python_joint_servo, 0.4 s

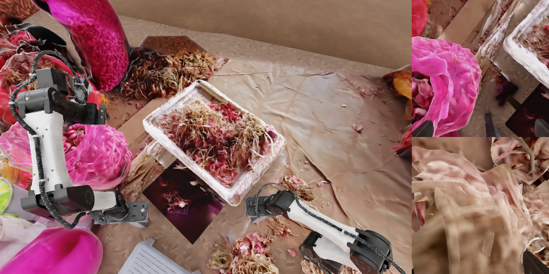R joints -137 149 34 54 -13 -85, -207 -551 146, -21 -48 -85, -70 -54 47, 78. L joints 12 76 97 -85 7 12, 269 347 650, 46 -2 -89, -3 -100 1, 94. Camera -174 -36 1244, 50 -1 -86, -4 -100 -1
right.servo_j([-2.393, 2.597, 0.598, 0.943, -0.218, -1.490])
right.gripper.move(0.078)
left.servo_j([0.210, 1.325, 1.695, -1.478, 0.122, 0.215])
left.gripper.move(0.094)

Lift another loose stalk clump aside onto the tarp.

right.servo_j([-2.388, 2.593, 0.592, 0.943, -0.206, -1.486])
right.gripper.move(0.073)
